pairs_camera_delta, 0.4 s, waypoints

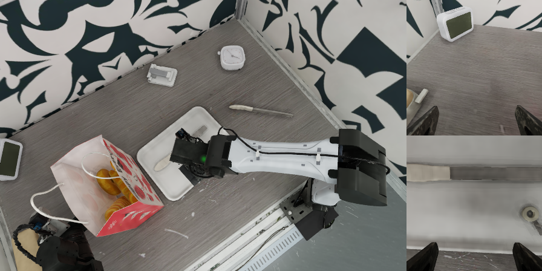R -9 84 700, -18 14 97, 73 -65 23, 89. L -414 225 652, -63 -48 61, 71 -68 20, 92. Camera 756, 0 -32 -95

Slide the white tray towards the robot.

R: position x=-4 y=+0 z=-4 rotation rx=+0.4 ry=+1.5 rz=+1.8 grip=+1 | L: position x=+0 y=+0 z=+0 rotation rx=+0.0 ry=+0.0 rz=+0.0
